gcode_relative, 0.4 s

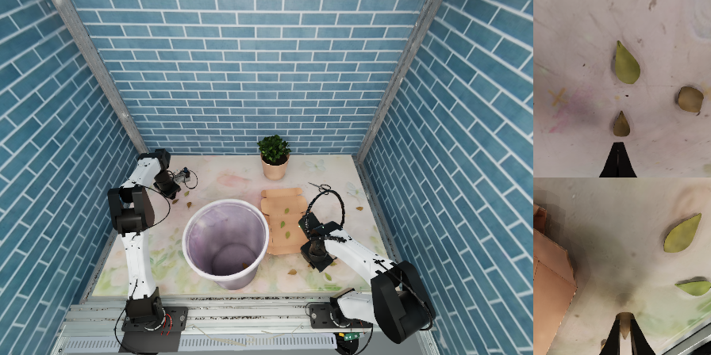R 168 -233 35, 1 0 -100, -81 -58 -1, 9. L 466 357 37, 1 0 -100, -63 -78 -1, 0. Camera -125 -45 883, 64 -2 -77, -1 -100 2

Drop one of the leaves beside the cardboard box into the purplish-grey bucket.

T1 G91 G1 X0.7 Y-0.3 Z0.4 A0.0 B0.0 C0.0 S0.0
T2 G91 G1 X-0.1 Y0.3 Z-0.1
